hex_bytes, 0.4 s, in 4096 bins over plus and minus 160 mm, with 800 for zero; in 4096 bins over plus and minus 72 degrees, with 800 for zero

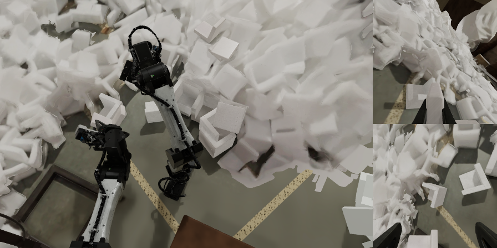R -172 741 583, -37 76 54, 85 50 -12, 94. L -325 820 440, -63 17 76, 53 -61 58, 16. Camera 1133, 0 88 47, 100 0 0

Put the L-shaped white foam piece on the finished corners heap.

4667D784F88270E7D8000800800800800800800FFF
